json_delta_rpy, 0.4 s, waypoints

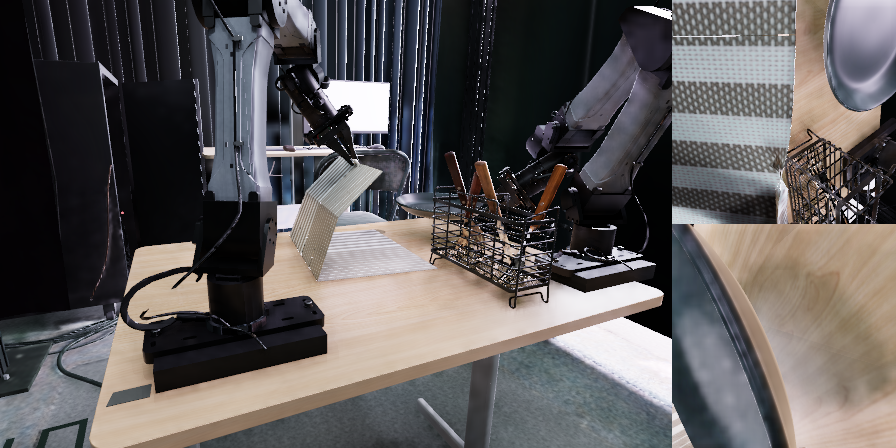R 222 -273 79, 56 55 -62, -46 -41 -79, 7. L 272 37 195, -10 -58 -81, -15 -79 59, 9. Camera -423 365 249, 89 -38 -24, -39 -92 0

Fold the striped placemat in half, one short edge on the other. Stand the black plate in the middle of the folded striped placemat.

{"right": {"position": {"x": 0.0, "y": 0.0, "z": 0.1}, "rotation": {"roll": 0.0, "pitch": 0.0, "yaw": -0.1}, "grip": 0.00}, "left": {"position": {"x": 2.5, "y": -35.6, "z": -62.7}, "rotation": {"roll": 4.3, "pitch": 0.2, "yaw": 1.7}, "grip": 0.00}}
